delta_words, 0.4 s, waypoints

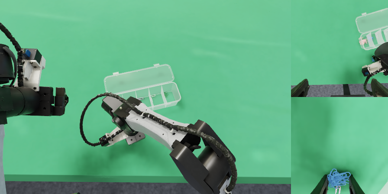R -49 766 212, -1 100 2, -42 -2 91, 34. L -254 479 226, 1 89 46, 100 0 -3, 93. Camera 779, 0 90 44, 100 0 0

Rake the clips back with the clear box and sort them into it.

R left 1 up 1 away 1 tipaway 0 close 12 L right 0
